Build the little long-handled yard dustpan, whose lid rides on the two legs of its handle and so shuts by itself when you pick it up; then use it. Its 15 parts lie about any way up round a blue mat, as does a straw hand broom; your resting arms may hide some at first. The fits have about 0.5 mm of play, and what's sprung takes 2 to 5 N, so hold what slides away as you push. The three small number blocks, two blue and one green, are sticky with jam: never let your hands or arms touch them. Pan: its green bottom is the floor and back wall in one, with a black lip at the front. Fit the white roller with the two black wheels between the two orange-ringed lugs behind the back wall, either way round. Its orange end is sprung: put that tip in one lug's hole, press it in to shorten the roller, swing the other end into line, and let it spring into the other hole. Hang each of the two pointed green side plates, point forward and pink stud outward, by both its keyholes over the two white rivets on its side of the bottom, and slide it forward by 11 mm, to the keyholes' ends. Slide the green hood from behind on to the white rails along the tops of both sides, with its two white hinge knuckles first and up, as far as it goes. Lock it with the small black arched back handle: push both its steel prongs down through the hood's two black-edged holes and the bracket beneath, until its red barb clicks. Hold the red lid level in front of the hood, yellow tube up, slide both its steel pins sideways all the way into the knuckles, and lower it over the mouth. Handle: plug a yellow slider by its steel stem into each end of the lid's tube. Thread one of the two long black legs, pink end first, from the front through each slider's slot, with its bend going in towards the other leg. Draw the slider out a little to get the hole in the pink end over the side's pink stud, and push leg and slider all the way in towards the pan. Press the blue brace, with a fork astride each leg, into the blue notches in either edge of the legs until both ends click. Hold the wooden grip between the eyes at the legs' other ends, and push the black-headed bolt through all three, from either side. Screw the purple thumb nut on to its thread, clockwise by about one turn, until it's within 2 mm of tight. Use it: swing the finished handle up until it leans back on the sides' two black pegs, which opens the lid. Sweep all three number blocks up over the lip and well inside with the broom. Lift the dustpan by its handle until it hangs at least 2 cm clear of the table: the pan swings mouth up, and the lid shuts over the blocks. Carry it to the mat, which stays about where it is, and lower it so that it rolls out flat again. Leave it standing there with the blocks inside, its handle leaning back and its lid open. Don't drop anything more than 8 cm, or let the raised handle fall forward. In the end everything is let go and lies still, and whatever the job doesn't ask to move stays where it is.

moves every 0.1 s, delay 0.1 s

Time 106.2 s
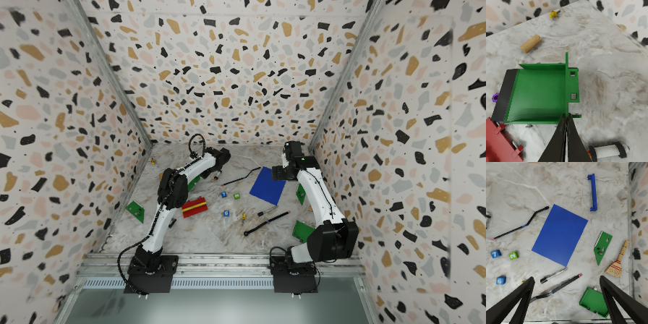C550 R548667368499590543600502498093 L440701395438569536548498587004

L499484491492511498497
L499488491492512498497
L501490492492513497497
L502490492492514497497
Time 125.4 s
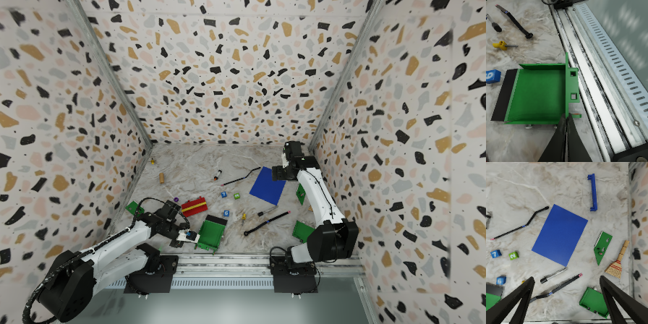C550 R548667368499590543600502498093 L459711305572567481474501404004

L498501494497501501497
L498501494497500501497
L498501494497500501497
L498501494497500501497
L498501494497500501497
L498502494497500501497
L498501494497500501497
L498502494497500501497
R489502510500502503460 L499500496498501500497
R479505521501504505460 L500499499499501500497
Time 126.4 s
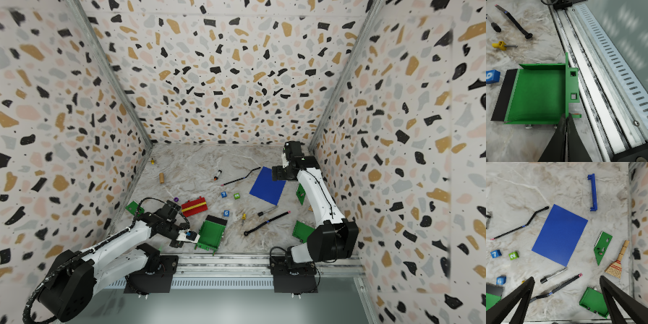C550 R548667368499590543600502498084 L459711305572566481474501404004

R470507530501505507460 L501498501501501499497
R466508534503506509468 L501497501
R465506535504507510478 L501498501
R465504534504507511494 L501498501
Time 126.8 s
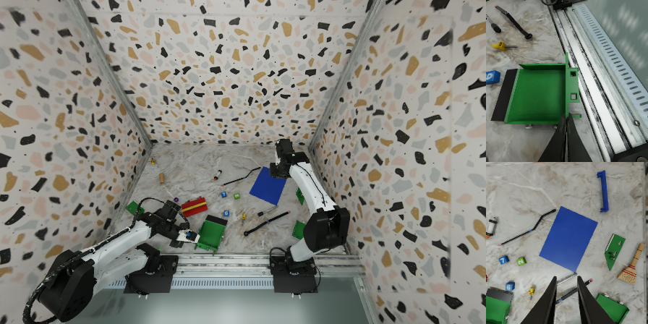C550 R540671375496591541600507495025 L459711305572566481473501404004

R462504534504507511500 L501498501
R461506532503507511500 L501498501
R460508529503507511500 L501498501
R460509527502507511500 L501498501
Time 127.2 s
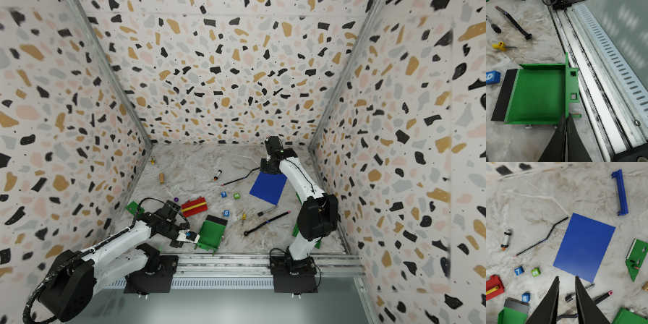C550 R531673383491590542599514491022 L459711305572566481473502404004

R459510526502507511500 L501498501
R459510526502507511500 L501498501
R457511524502507510500 L501498501
R457512522501507510500 L501498501
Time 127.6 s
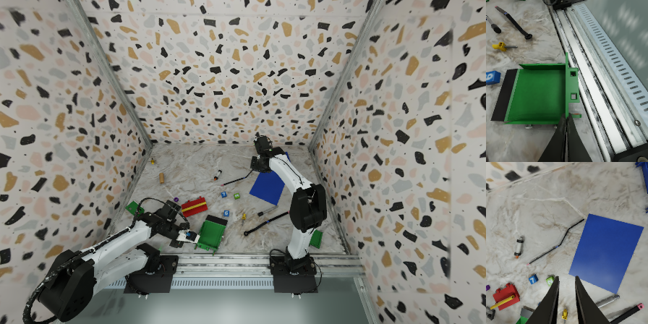C550 R517679391485589542596523485022 L459711305572566481473502404004

R457512521501507511500 L501498501
R457513519501507511500 L501498501
R457514517501507511500 L501498501
R456515516501506510500 L501498500
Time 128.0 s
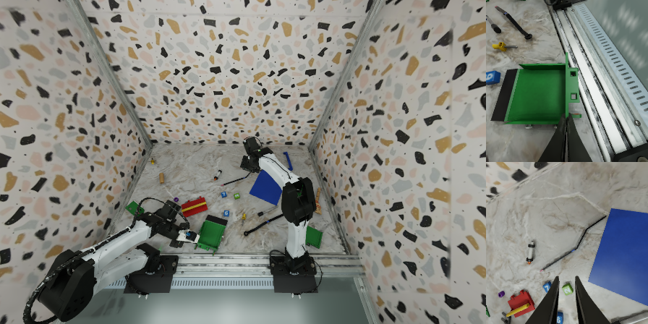C550 R506683395480589542593530481022 L459711305572566481473502404004

R455515515500506510500 L501498500
R455516513500506510500 L501498501
R456516512500506511500 L501498501
R457518509499506511500 L501498500
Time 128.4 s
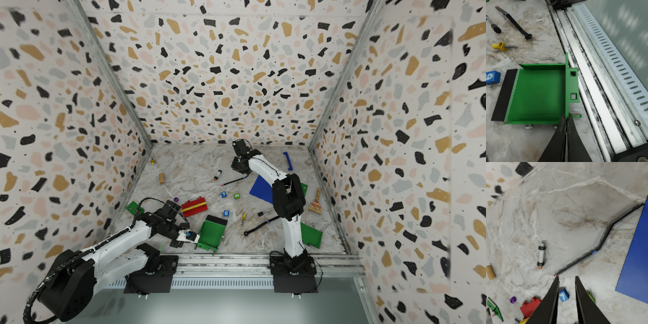C550 R492690399475588541589537475022 L459711305572566481473502404004

R456518508499506510500 L501498501
R458517507499505510500 L501498501
R468511506500504508500 L501498501
R473509505500504507500 L501498501
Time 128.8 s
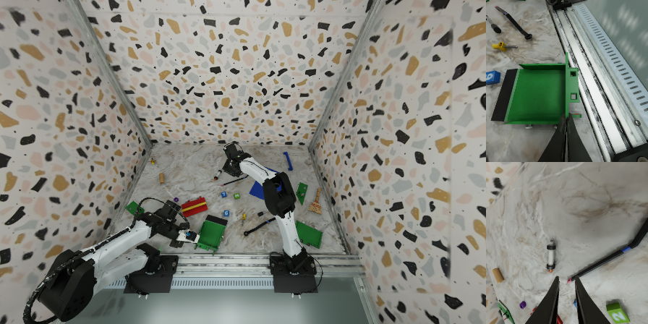C550 R480697400470587540585543470022 L459711305572566481473502404004

R477507506501504507500 L501498500
R476507506501503506500 L501498500
R478508504500502505500 L501498500
R480507504500502505500 L501498500
